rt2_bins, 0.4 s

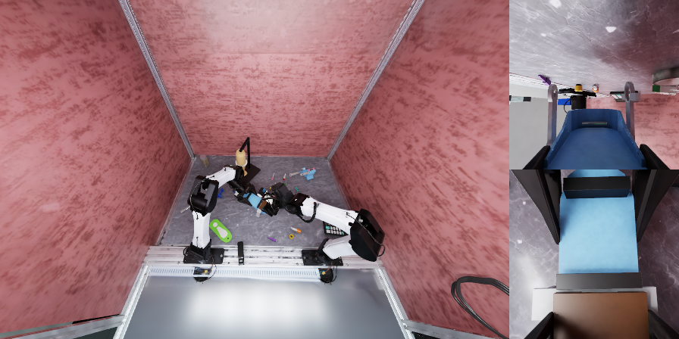R 238 -15 121, 29 54 -79, 87 -48 -1, 67. L 277 57 108, -40 -71 -59, 88 -48 -2, 68. Camera -130 52 873, 64 0 -77, 1 -100 1

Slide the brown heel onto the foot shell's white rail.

0 128 128 128 128 128 128 184 128 129 128 128 128 128 181
